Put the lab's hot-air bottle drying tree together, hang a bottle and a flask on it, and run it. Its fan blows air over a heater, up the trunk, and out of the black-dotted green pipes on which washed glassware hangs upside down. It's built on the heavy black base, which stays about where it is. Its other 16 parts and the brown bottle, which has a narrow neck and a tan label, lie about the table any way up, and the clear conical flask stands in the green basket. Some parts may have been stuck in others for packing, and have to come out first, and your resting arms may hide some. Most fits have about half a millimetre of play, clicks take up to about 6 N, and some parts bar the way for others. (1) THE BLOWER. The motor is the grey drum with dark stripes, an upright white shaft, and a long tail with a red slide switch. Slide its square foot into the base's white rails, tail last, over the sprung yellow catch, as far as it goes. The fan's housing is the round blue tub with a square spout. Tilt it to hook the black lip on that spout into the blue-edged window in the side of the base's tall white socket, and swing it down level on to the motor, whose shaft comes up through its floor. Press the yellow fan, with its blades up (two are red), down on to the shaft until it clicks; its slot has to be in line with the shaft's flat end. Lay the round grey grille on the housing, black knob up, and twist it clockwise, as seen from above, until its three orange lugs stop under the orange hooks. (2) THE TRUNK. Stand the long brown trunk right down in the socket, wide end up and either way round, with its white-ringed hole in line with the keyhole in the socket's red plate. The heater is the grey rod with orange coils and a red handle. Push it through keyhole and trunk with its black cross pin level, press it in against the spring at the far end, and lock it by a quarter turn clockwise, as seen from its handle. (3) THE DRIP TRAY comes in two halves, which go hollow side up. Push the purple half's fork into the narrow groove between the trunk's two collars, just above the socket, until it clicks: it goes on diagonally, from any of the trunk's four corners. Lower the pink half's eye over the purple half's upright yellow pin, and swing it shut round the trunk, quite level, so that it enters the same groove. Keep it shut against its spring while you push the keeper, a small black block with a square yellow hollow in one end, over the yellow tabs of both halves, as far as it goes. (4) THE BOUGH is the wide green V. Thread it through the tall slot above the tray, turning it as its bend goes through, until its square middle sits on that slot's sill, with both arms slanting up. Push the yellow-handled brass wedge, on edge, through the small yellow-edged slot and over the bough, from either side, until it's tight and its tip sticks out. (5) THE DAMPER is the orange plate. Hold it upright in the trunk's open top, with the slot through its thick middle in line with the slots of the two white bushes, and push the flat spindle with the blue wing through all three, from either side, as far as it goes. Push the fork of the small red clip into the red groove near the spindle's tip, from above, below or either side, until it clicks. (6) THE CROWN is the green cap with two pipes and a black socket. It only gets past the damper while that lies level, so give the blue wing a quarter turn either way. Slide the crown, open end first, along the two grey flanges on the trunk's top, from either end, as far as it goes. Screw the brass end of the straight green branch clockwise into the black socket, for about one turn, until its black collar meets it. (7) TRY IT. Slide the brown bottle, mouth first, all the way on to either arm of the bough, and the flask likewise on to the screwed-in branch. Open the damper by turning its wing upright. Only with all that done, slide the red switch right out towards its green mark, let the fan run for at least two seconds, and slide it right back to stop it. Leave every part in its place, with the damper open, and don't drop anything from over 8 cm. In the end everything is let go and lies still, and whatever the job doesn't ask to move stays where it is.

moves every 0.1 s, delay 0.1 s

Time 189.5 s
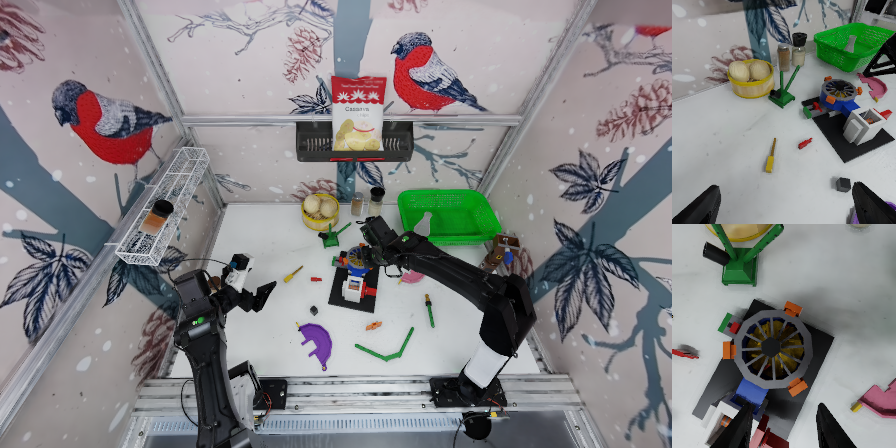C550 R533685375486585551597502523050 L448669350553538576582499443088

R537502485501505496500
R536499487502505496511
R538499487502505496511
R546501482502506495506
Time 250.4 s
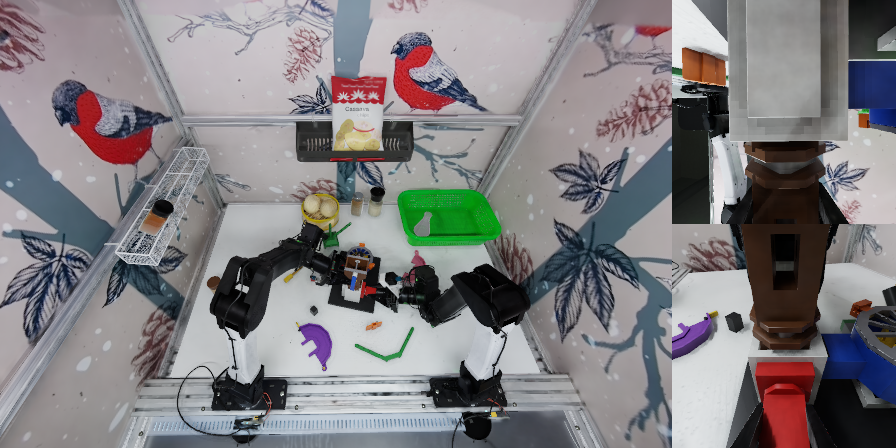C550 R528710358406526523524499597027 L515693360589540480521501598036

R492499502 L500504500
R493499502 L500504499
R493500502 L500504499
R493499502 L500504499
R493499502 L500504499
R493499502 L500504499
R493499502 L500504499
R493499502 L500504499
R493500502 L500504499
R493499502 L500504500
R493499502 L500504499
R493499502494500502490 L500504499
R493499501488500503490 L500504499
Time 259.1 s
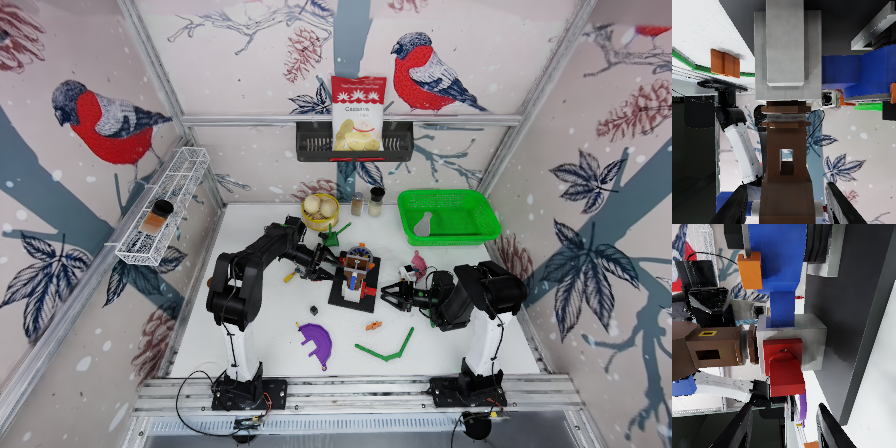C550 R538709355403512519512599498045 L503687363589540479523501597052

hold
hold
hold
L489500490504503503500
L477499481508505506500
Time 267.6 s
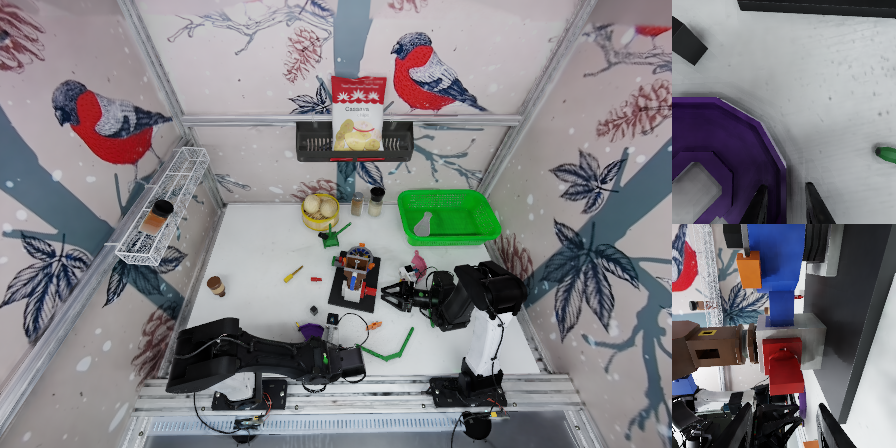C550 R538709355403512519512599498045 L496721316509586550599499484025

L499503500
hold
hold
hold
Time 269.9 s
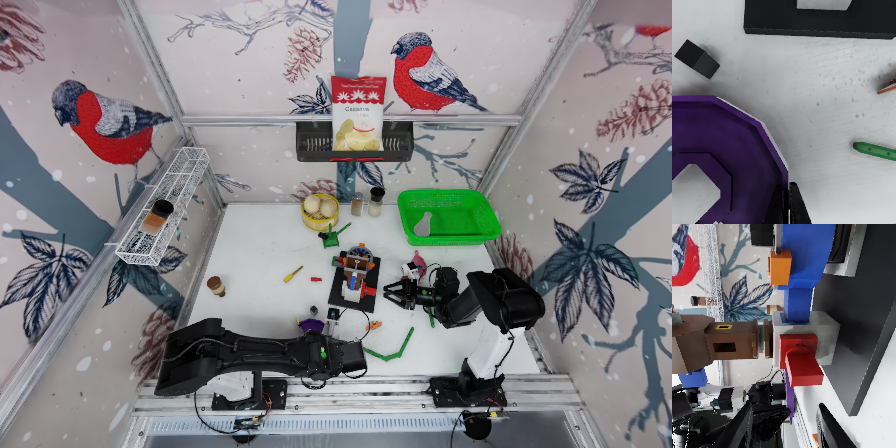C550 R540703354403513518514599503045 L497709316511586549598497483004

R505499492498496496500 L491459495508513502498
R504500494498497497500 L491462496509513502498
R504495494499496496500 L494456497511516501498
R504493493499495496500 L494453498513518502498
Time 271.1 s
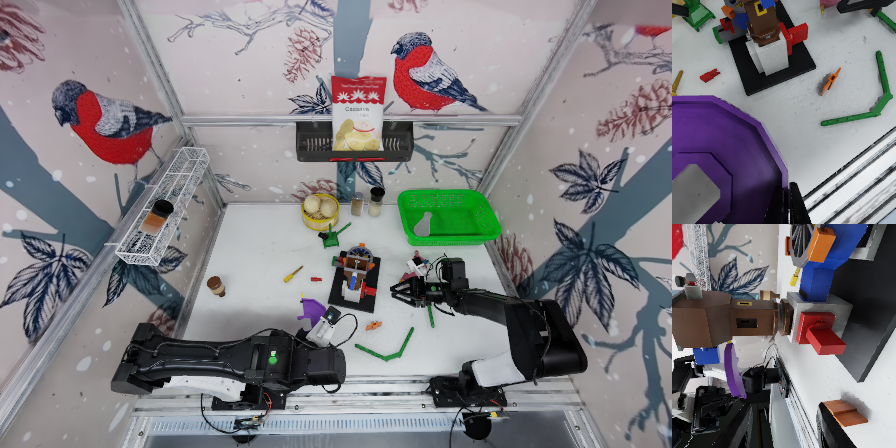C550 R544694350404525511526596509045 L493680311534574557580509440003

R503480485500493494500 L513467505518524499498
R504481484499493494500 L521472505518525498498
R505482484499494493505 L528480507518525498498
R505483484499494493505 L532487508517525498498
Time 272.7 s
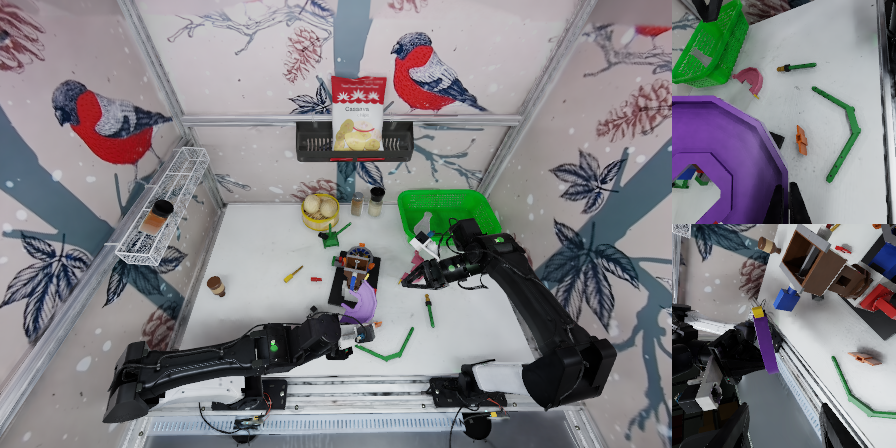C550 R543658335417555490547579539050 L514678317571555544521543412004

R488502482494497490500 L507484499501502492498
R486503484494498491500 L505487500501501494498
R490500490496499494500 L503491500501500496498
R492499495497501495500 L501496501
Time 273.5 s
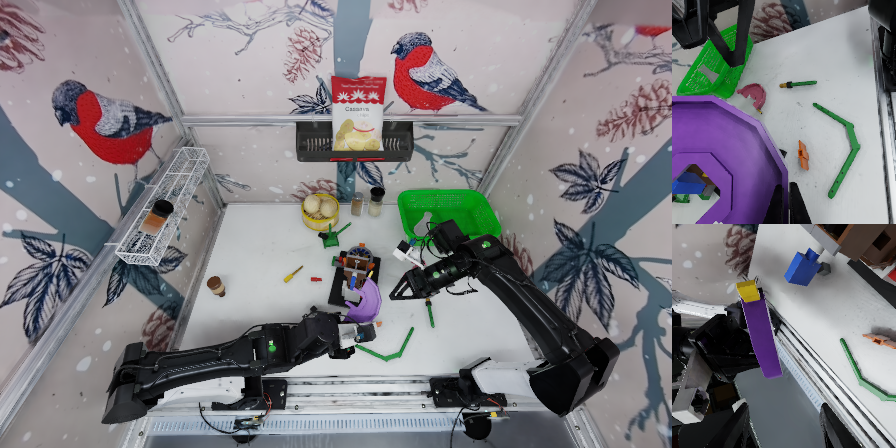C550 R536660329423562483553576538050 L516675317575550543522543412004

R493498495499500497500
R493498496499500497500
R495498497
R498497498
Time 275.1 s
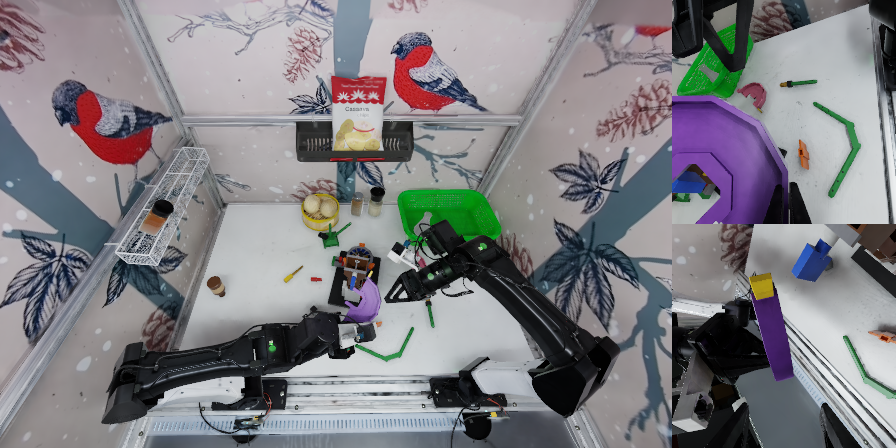C550 R534660327425564482555575537050 L516675317574551544522543412004

R495503500
R491506499501500501500
R487509498
R486513498502502502500
R487513498502503502500
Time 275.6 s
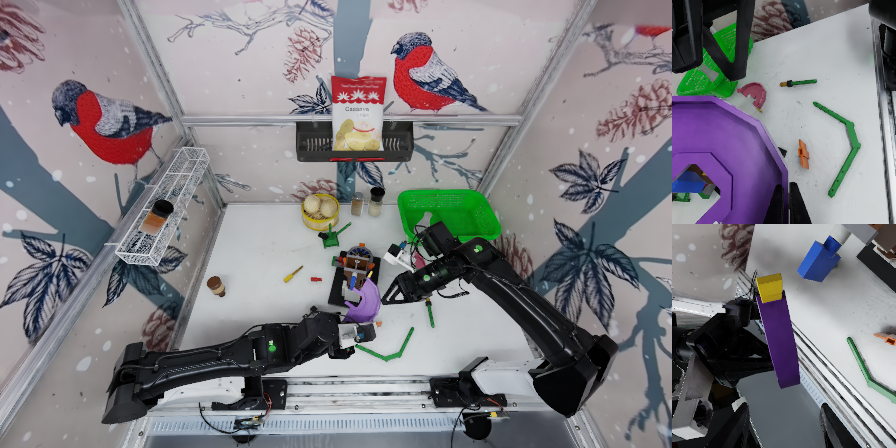C550 R530663326426564481555575537050 L516675317574551544522543412004

R488510499503503502500
R489507502503503502500
R490506503502502502500
R492507502502502502500
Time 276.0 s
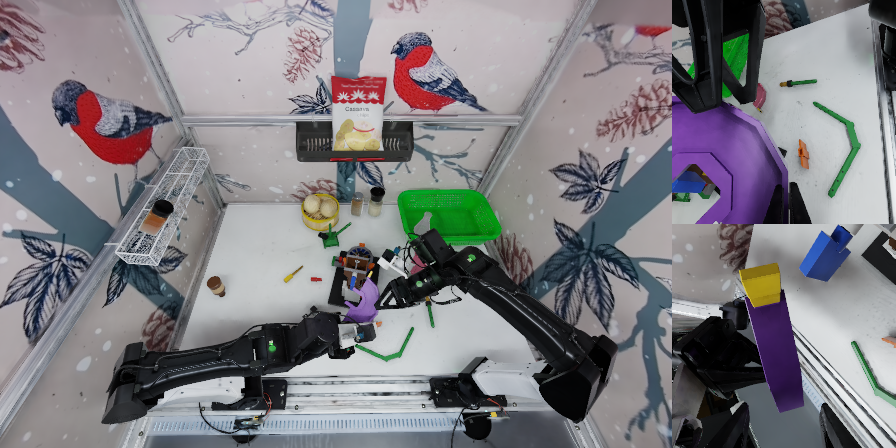C550 R527664325425564482554575538050 L516675317574551544522543412004

R492507501
R493508500
R493507500
R496505501
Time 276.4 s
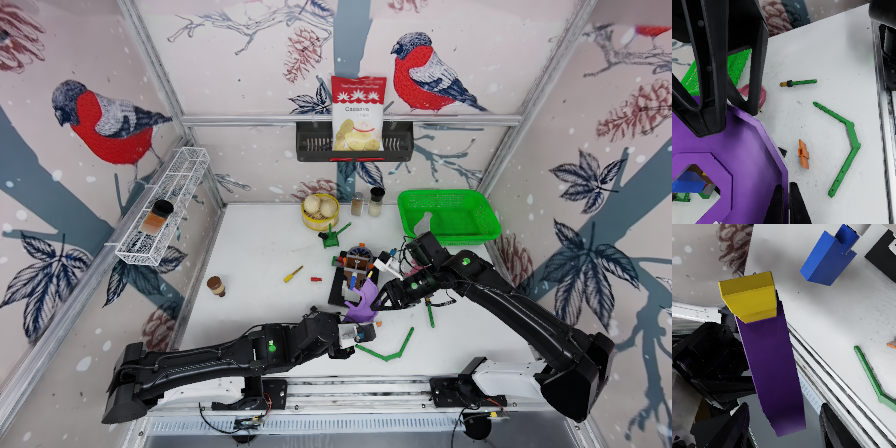C550 R525666325425563482554575537050 L516675317574551544522543412004

R498504501
R499502501
R500502500
R500503500
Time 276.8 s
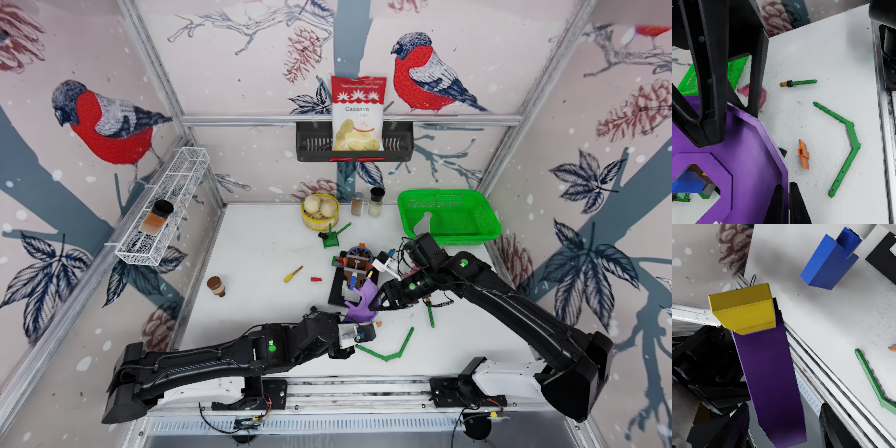C550 R524667325424563483554575537050 L516675317574551544522543412004

R500503500
hold
hold
hold
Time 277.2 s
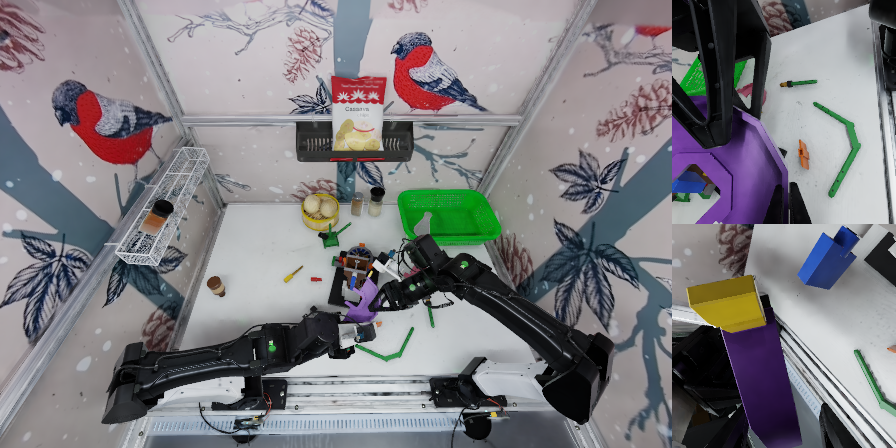C550 R524667325424563484554575538050 L516675317574551544522543412004

hold
hold
hold
R501500499500500499460
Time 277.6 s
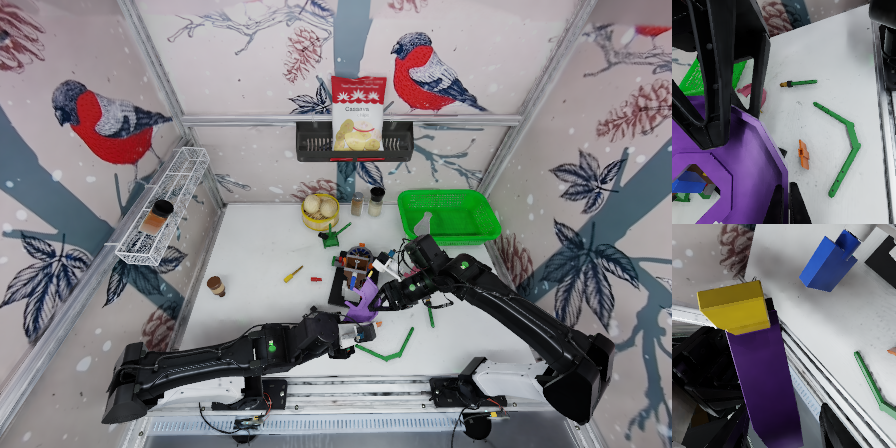C550 R524667325424563484554575538050 L516675317574551544522543412004

R501500499500500499460
R501500499499500500470
R500499499499500500485
R500499499499500500485
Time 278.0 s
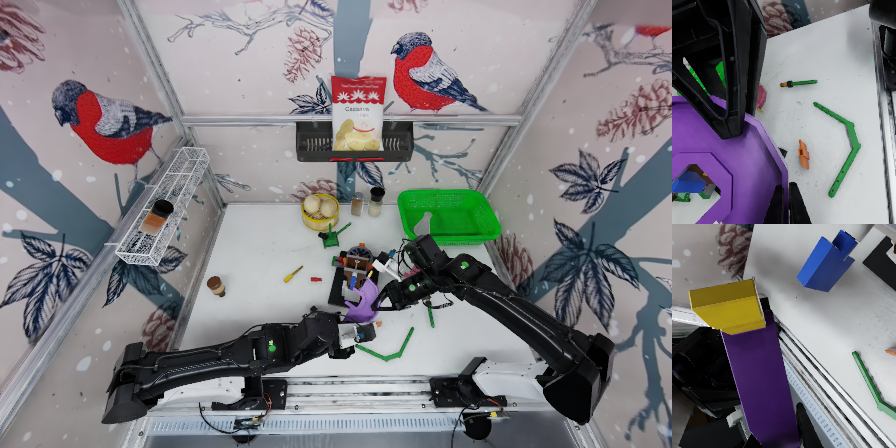C550 R524667326424563485554575538016 L516675317574550544522543412003

R500499499499500500485
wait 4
L500500500500500500514
L500500500500500500514
L494497496500500500511
R499498500 L488493493
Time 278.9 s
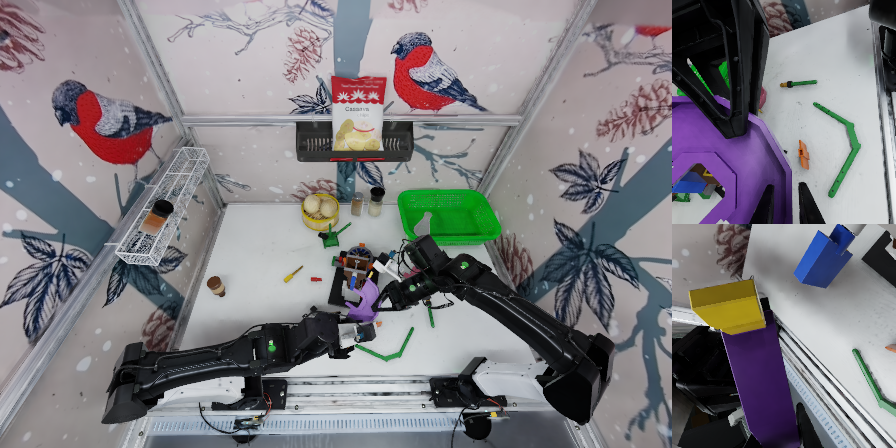C550 R525668325425564484555575537016 L515674317575550544523543413016

R499497501 L483491491
R499498501 L482492490
R499498501 L484498491499500503500
R499497501 L486503493498499505500
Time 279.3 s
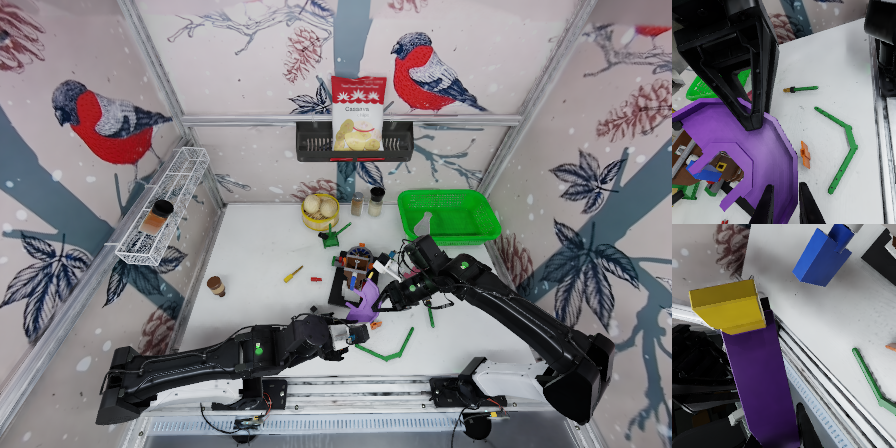C550 R525668325425564484555575537016 L511669314577547544523543413016

R499497501 L487505495498499505500
R499498501 L488504495499499504500
R499498501 L488504495499499504500
R499498501 L489503495499500503500
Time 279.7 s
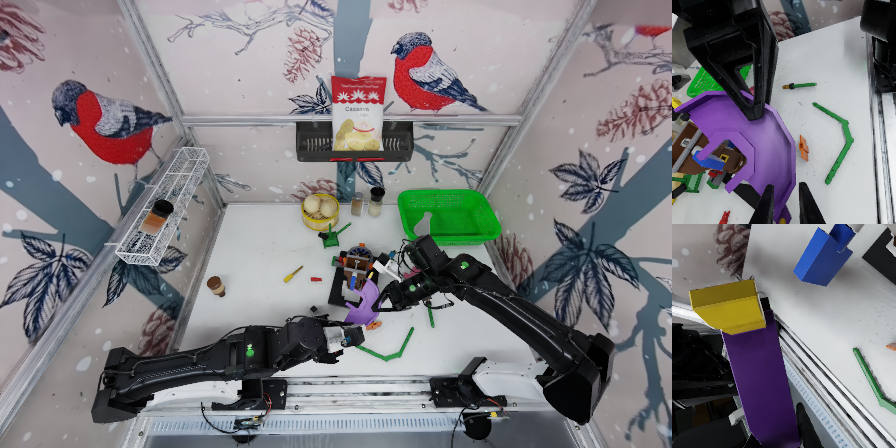C550 R525668325424564484555575537016 L509668313576548544523543413016

R499498501 L490503496499499503500
R499498501 L492504498499499503500
R499498501 L495505498499500503500
L496506499
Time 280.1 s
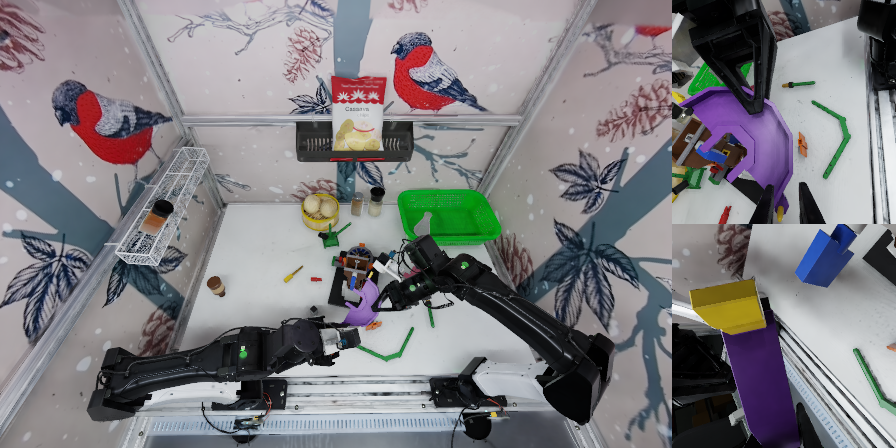C550 R525667325424563484555575537016 L507667312576549544523543413016

L497506499
L497505499
L498505499
L498504500
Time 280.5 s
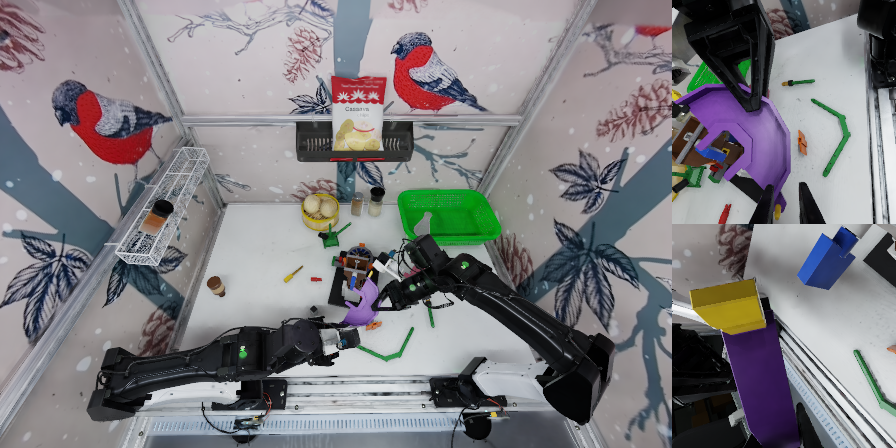C550 R524667325424563484555575537016 L507668312575550544523543413016

L499503499
L499502499
hold
hold
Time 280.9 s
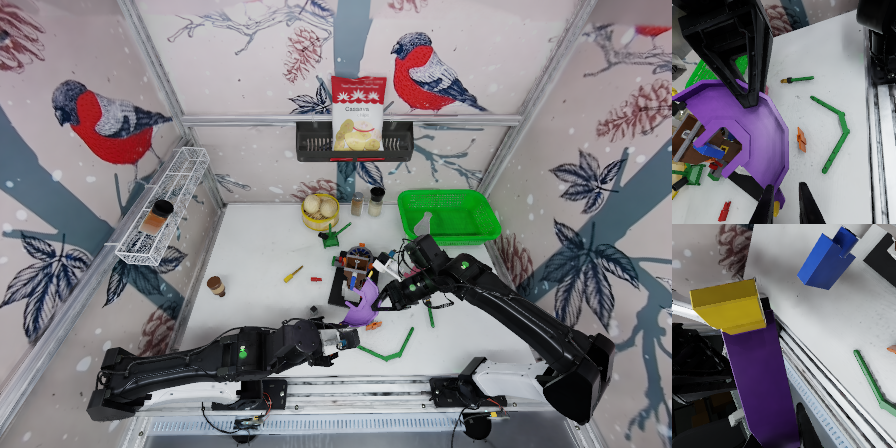C550 R524667325424563484555575537016 L506668312574551544522543412016

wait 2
L493489505499498499500
L486476510498495497500
L485474510498495496500
L482471512498494495500
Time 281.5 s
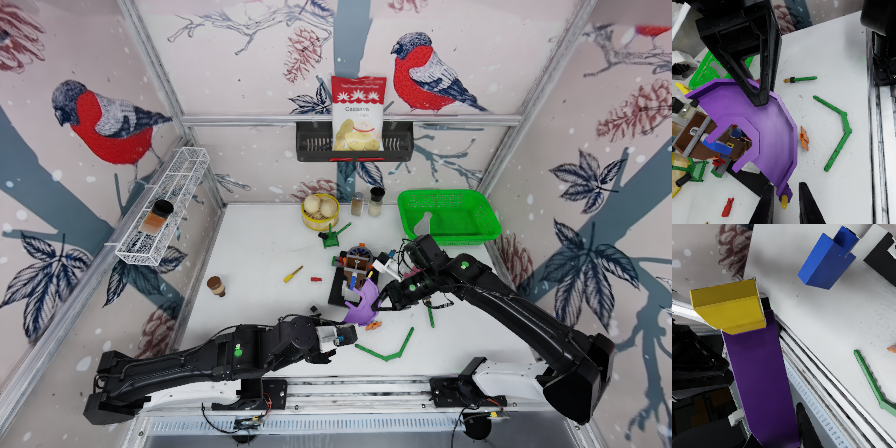C550 R524667325424563484555575538016 L504662314574548546527541413016

L478476512497494497500
L478476513496494498500
R510500497499501502490 L474478515496493496500
R520499493497502503490 L471485516495493496500
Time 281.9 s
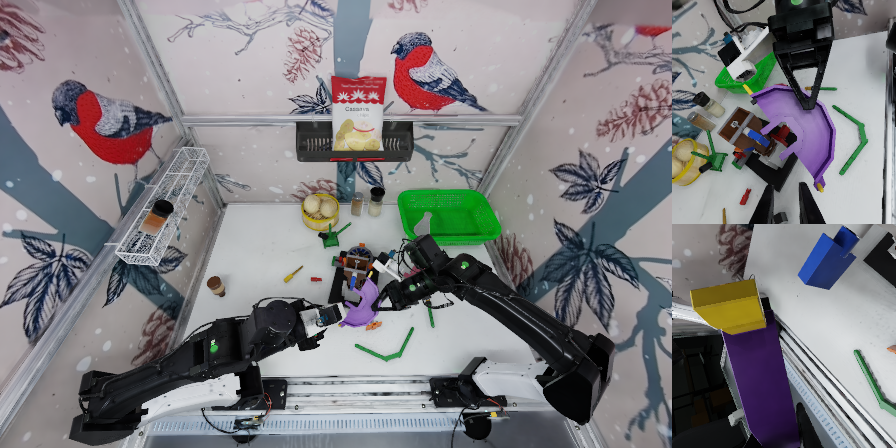C550 R525666325423562485553575538016 L495651320572544553540537416016

R528499488495502504490 L468489517494492496500
R537508485491504504490 L473493513495495496500
R541516481487504505490 L479497509496498496500
R537519482485504505490 L486501503497501497500
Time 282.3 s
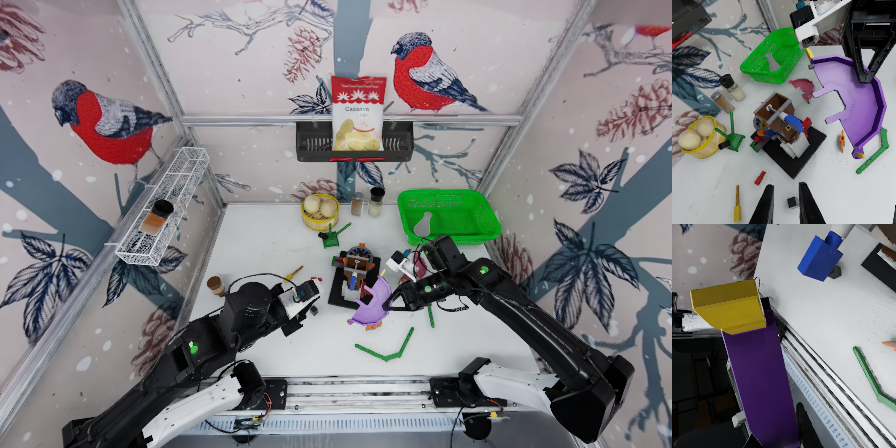C550 R536665324418556489551580533016 L484648328567542561554529421016

R531526485483504509490 L486502504497501497500
R525532489481505512490 L484502507497500496500
R521541494479506515490 L479502511497498495500
R515541499479507517490 L480502511497499495500
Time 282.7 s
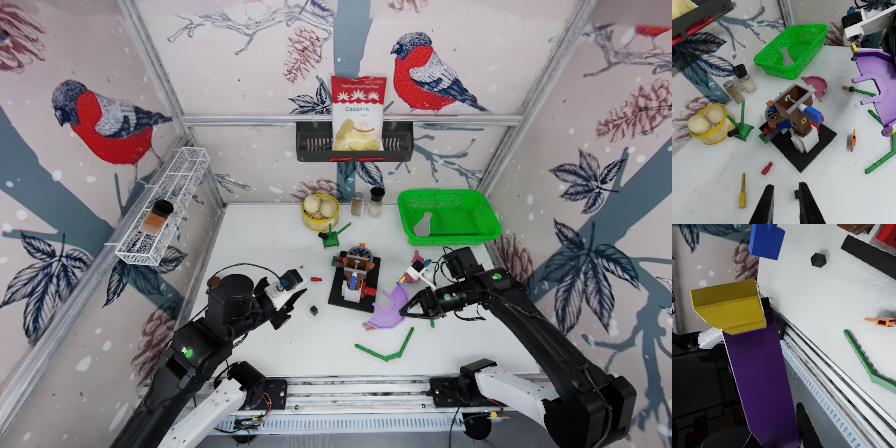C550 R545676323412546489544588515016 L475648333562541567563524426016

R507527498485504514490 L492503503498503497500
R500524506487505515490 L494504502498504497500
R496523514488506516490 L492504505497503496500
R496523513487506514490 L489505508497501497500
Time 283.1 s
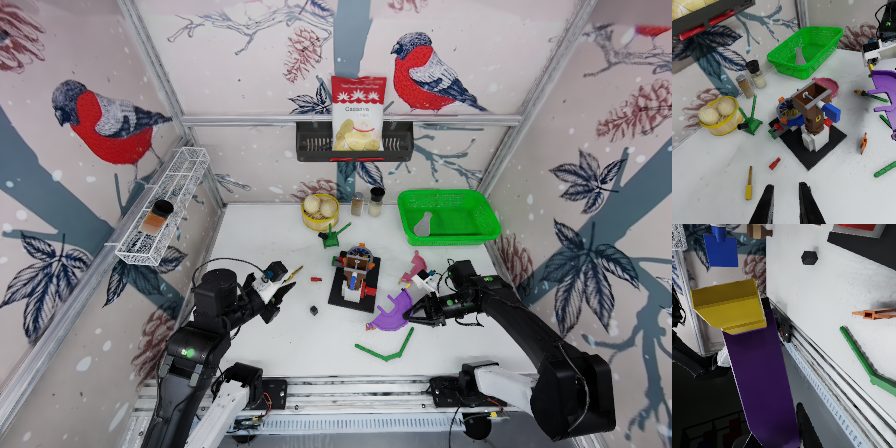C550 R546683325407534489534594506016 L470648335561539569567520429016

R496518511488506510490 L485509512496500495500
R494508510492505508490 L481512514496499494500
R493506509492504507490 L473515518495496493500
R493507509491503506490 L476525517495497493500
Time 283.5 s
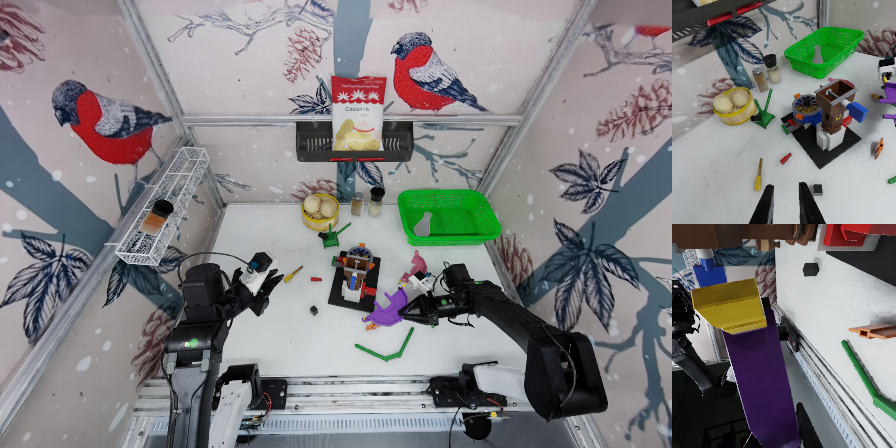C550 R545687330404527493527596500016 L461649341555539574576514436016

R493509508490503505490 L480531516495499492500
R493511508489503504490 L482534515497499493500
R493511506489502504490 L483531515500499494500
R494509505489502504490 L486526513501500496500
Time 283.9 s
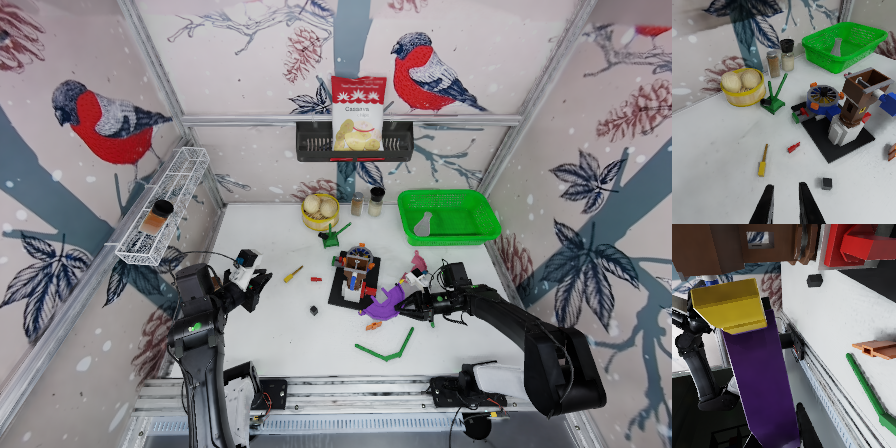C550 R542689334403523495523597496016 L453661346553541574581501442016

R495509504490502503490 L489522511502500497500
R496508502491501502490 L491517510503501498500
R496508500491501502490 L493515508503501498500
R497509499491501502490 L494512507503501499500
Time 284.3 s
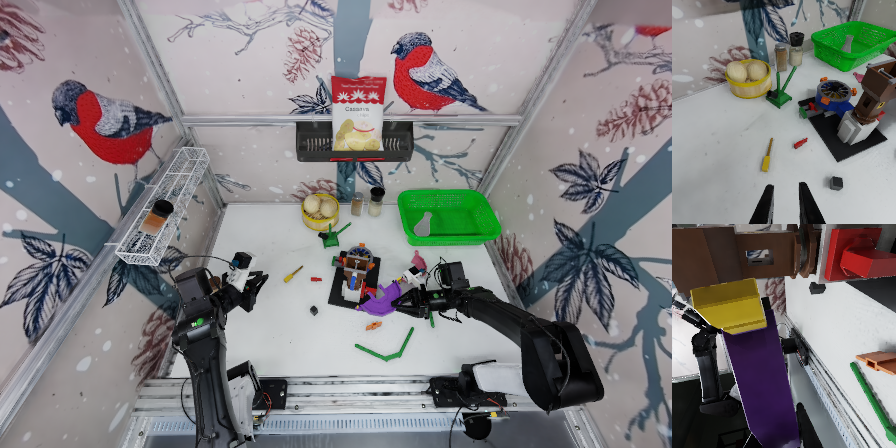C550 R541689336402521496521598494016 L449667349552540576583498444016

R499509497492501501490 L496509505
R498510498492501501490 L498506503
R497511499491500501490 L500504501
R496512500491501502490 L501504501
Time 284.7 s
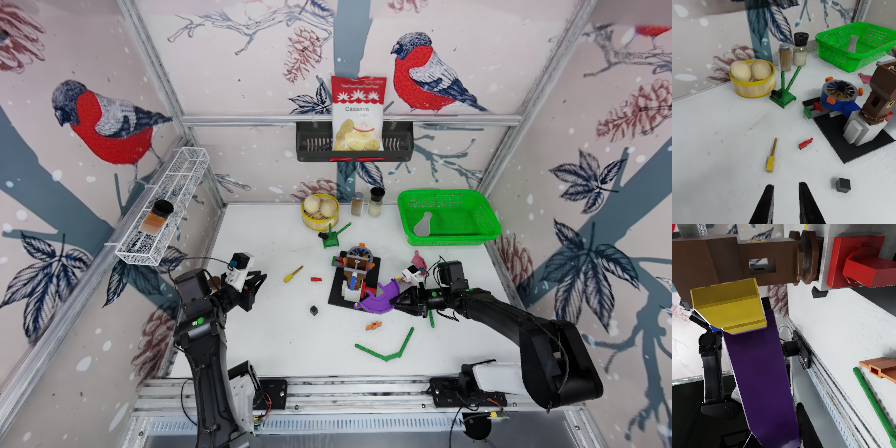C550 R540689338402520496520598493016 L448668350552538577583499444016

R496513501491501502490 L501505500
R496511501492501502490 L501505500
R497509500493501501490 L501504500
R499508498493500501490 L501502500
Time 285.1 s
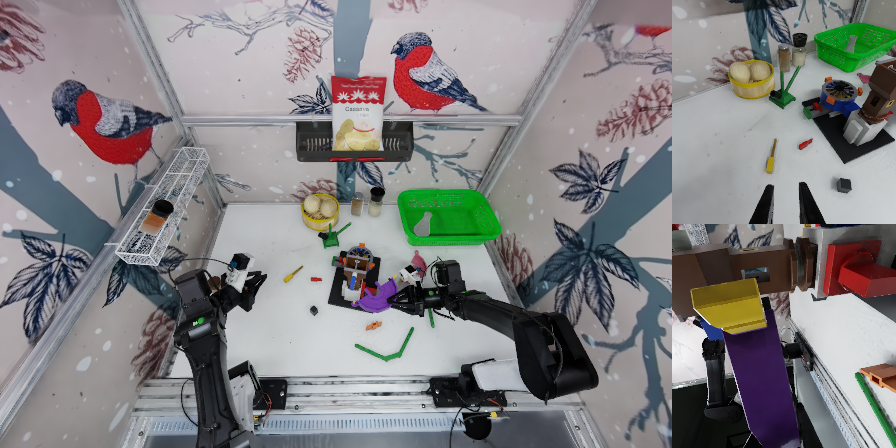C550 R538690340402518497518598491016 L449669350553538576582499443016

R501508496493500500490
R501510495493500500490
R501509494493500500490
R501509494493500500490
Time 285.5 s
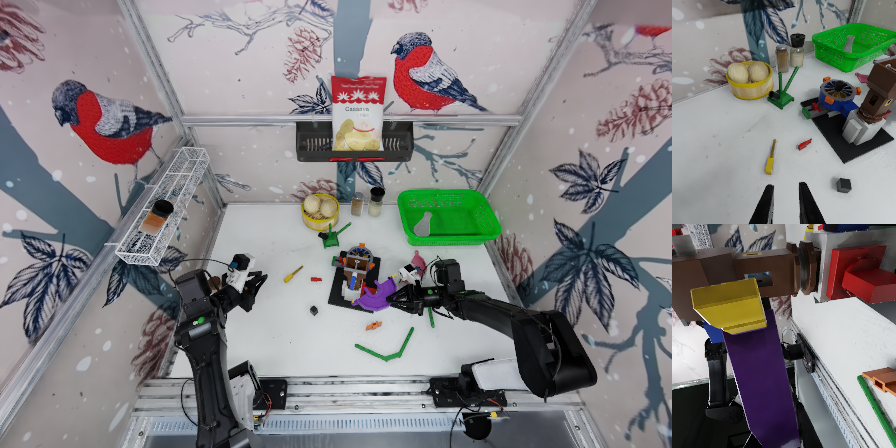C550 R538691340402517497518598489016 L449669350554537576582500442016

R501509495494500499490
R501506496496500499490
R501503498
R501502498
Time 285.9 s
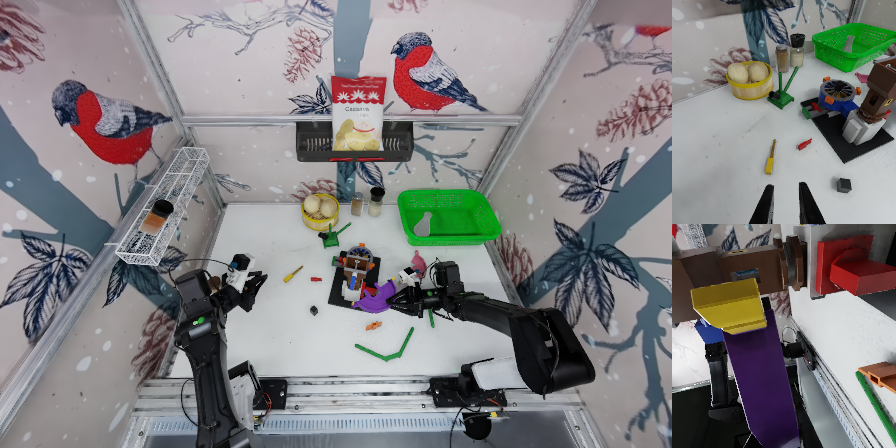C550 R538692339402518496518597486016 L449669350554537576582500442016

R501501499
R501501499
hold
hold
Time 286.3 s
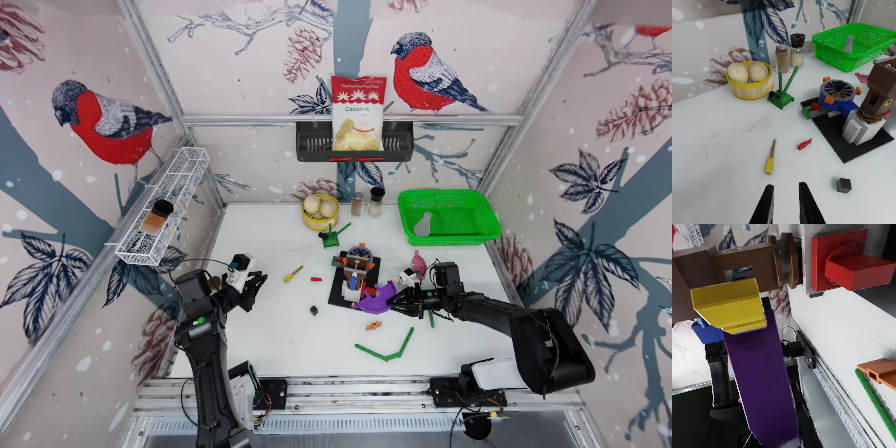C550 R538692338402518495518597484016 L449669350554537576582500442016

hold
hold
R497501501
R495504501
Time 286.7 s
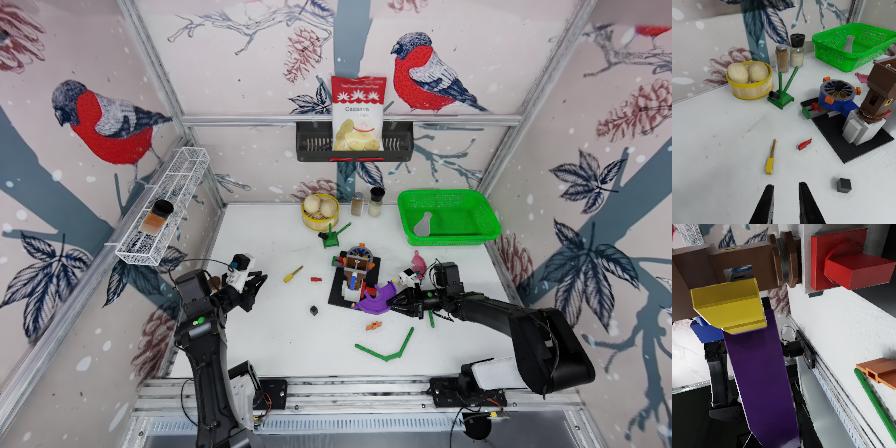C550 R538693338402518495519597485016 L449669350554537576582500442016

R493506502
R492507503
R491506505
R491506507502503499490
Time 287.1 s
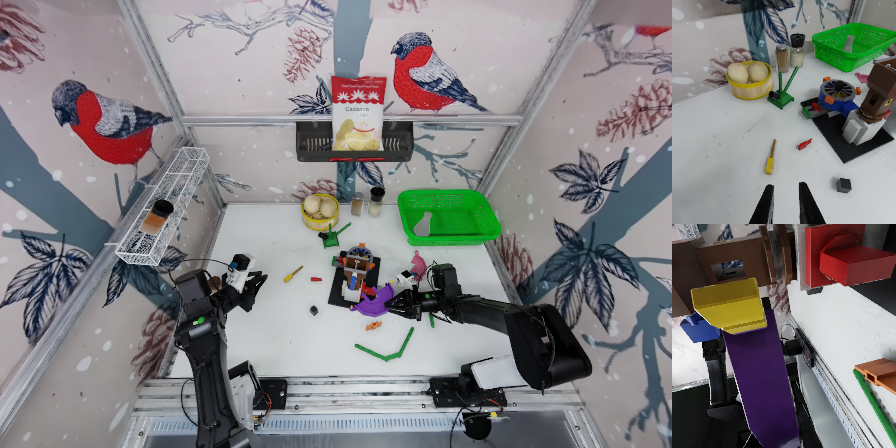C550 R536695337402517493518597485016 L449669350554537576582500442016

R491506508502504499490
R492507509502504499490
R492506510502504499490
R491505511502504499490
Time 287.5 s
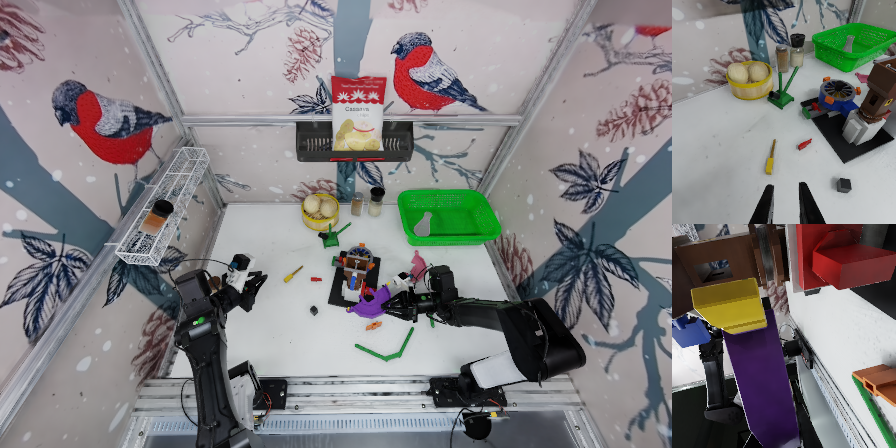C550 R534697337402517494518597484016 L449669350554537576582500442016

R491505510502504499490
R491505510502504499490
R492503511502504499490
R493501512502504499490
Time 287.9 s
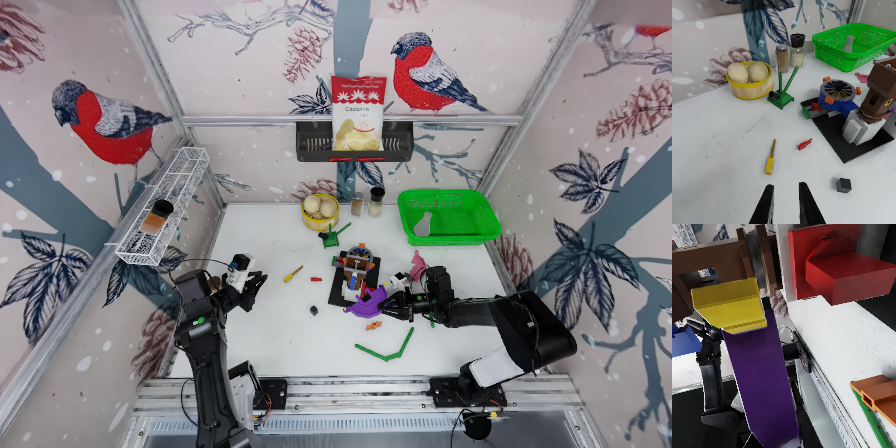C550 R532699338402517494518597484016 L449669350554537576582500442016

R494500513502504499490
R494499514502504499490
R494498515502503499490
R494496516503503499490
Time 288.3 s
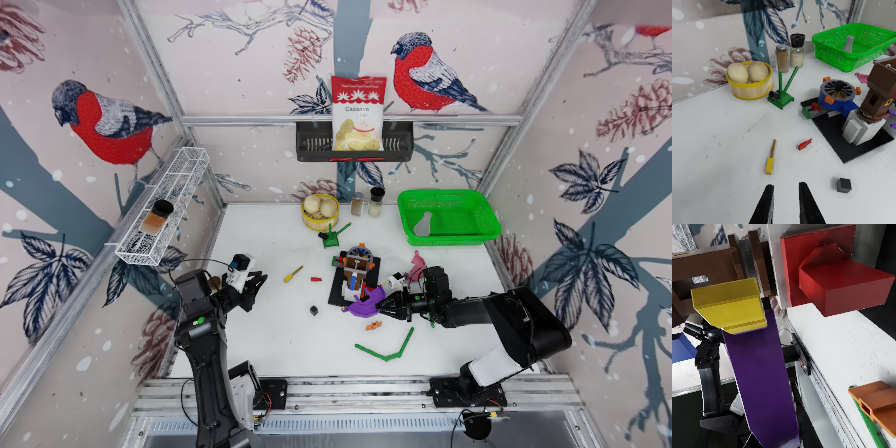C550 R531700339402518494518597483016 L449669350554537576582500442016

R493495517503503499490
R493497516502503499490
R495498513502503499490
R496498512501503499490
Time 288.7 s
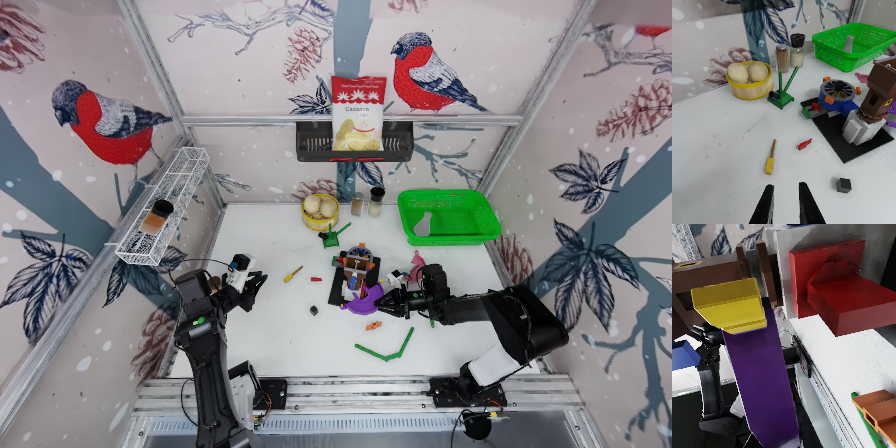C550 R530700341402518494519597484016 L449669350554537576582500442016

R497497511502503500490
R497497511502503500490
R497497510502503500490
R497496510502503500490
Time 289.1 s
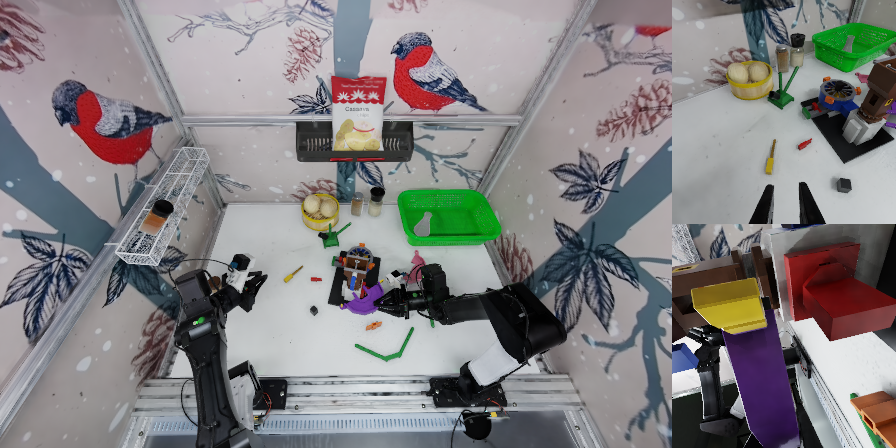C550 R530700341402518495518597484016 L449669350554537576582500442016

R497496509503503500490
R498497507502502499490
R499499504
hold
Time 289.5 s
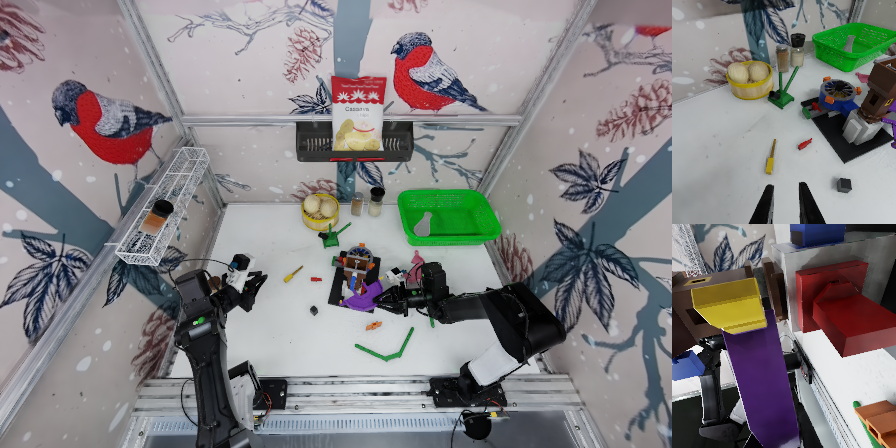C550 R529699343402518497518597485016 L449669350553537576582500442016

hold
hold
hold
hold
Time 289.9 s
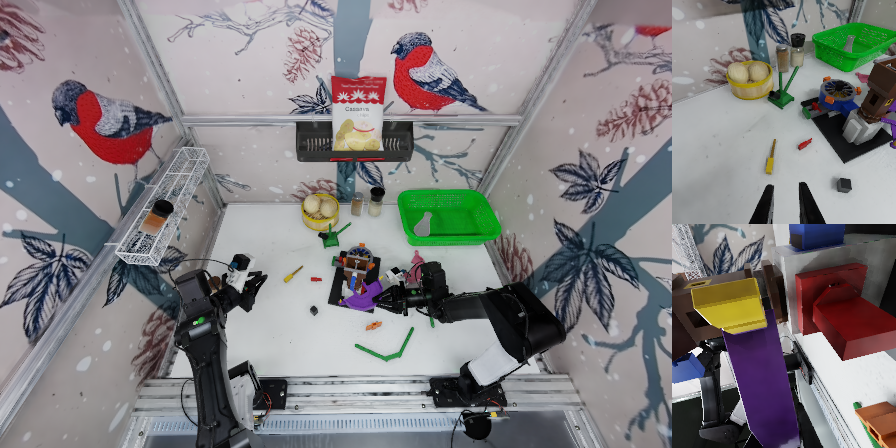C550 R529699344402519498519597484016 L449669350553537576582500442016

hold
hold
hold
R499498499501499501490
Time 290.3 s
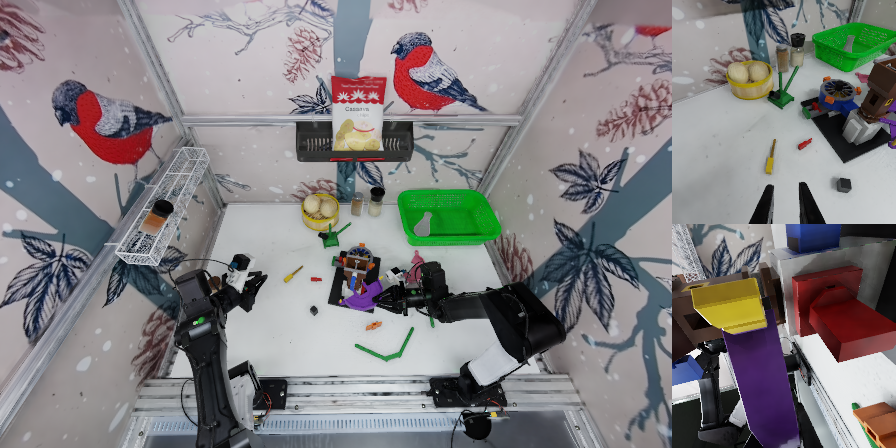C550 R529699344402519498519597485016 L449669350553537576582500442016

R498498500
R497498501501498502490
R497498502502498502490
R496498502
R496499502
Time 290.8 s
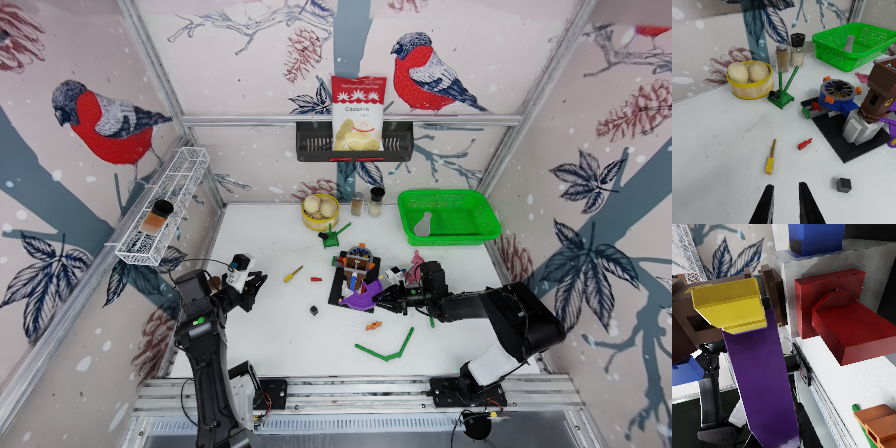C550 R529699344402519498519597485016 L449669350553537576582500442016

R495499503
R495498503
R496498503
R497498502
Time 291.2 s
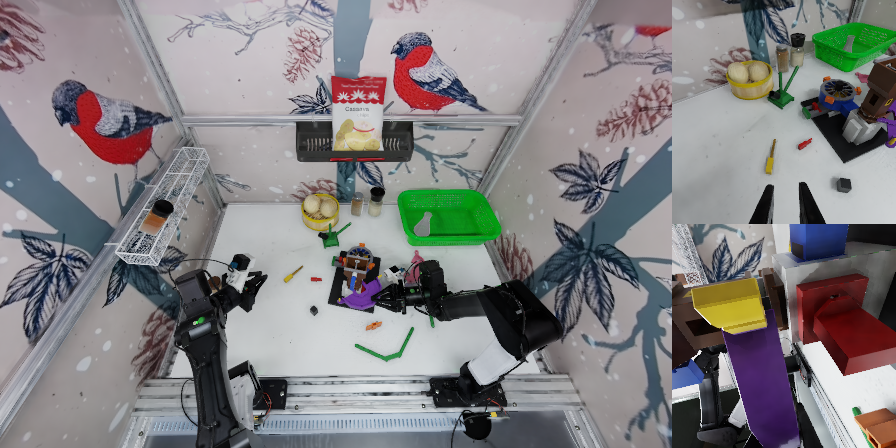C550 R528699345402519497519597486016 L449669350553537576582500442016

R497498501
R498498501
R498498501
R498498501
R498498501
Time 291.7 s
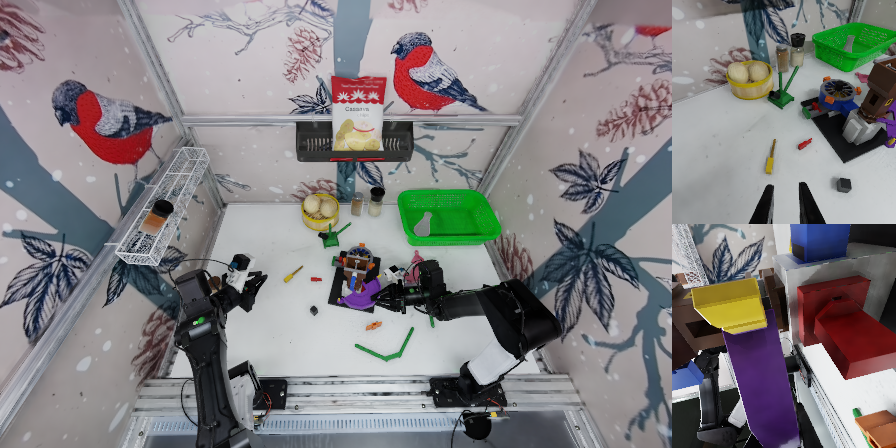C550 R528699345402518497519597486016 L449669350553537576582500442016

R499498501
R499498501
R499498500
hold
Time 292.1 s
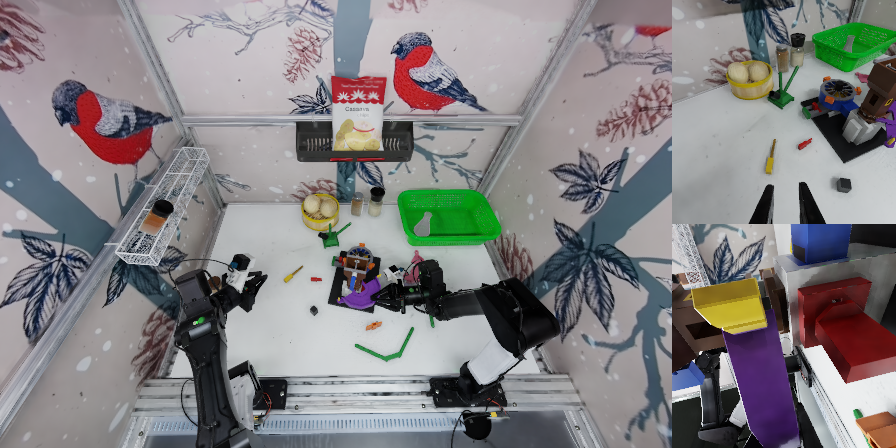C550 R528699345402518497518597486016 L449669350553537576582500442016

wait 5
R498499502
R496499504501500500490
R495499507
R494499508500500499490
R494499508
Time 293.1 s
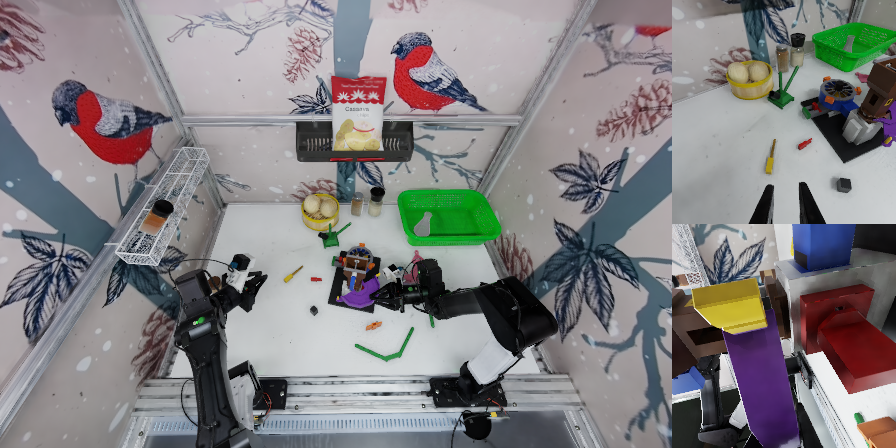C550 R527699347402518497519597486016 L449669350553537576582500442016

R495500508
R495500507
R496500506
R496500505
